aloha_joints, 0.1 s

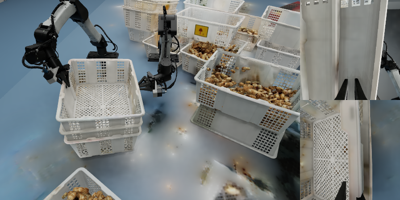R joints -15 122 105 -58 -30 -21, 474 -257 312, 36 42 -84, 22 -91 -36, 13. L joints 1 129 37 85 59 -85, 400 77 255, 53 -84 -6, 4 -4 100, 11. Camera 1200 188 911, -73 -4 -68, -6 100 0
[0.025, 2.247, 0.641, 1.489, 1.028, -1.477, 0.12, -0.270, 2.125, 1.828, -1.005, -0.522, -0.358, 0.13]

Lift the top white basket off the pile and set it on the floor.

[0.023, 2.253, 0.639, 1.482, 1.013, -1.480, 0.12, -0.272, 2.117, 1.831, -1.004, -0.560, -0.361, 0.00]
